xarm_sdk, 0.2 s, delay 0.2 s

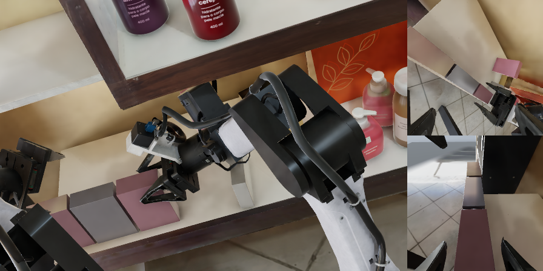R 301 160 113, -7 94 -34, 100 8 0, 63. L 262 288 214, 57 -26 -78, 61 -49 61, 91. Camera -298 -117 850, 67 16 -73, -6 -96 -27
right.set_servo_cartesian([300.8, 159.8, 113.4, 179.8, -70.3, 94.6])
right.set_gripper_position(579)
left.set_servo_cartesian([261.6, 287.9, 213.9, 141.7, -7.1, 56.7])
left.set_gripper_position(841)

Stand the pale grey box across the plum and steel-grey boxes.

right.set_servo_cartesian([303.9, 127.0, 138.2, 161.2, -70.6, 114.3])
right.set_gripper_position(585)
left.set_servo_cartesian([277.4, 272.3, 216.9, 132.5, -7.9, 46.5])
left.set_gripper_position(850)
